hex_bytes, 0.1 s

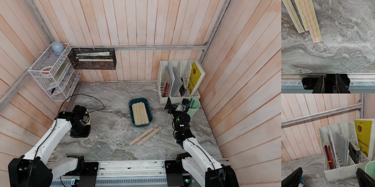R 224 626 459, 6 -4 100, 98 21 -5, 91. L -349 767 283, -1 100 1, 100 1 4, 20. Camera 885, 0 77 63, 100 0 0

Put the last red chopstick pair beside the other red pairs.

8008008008008008000008187858728007F778DC4D
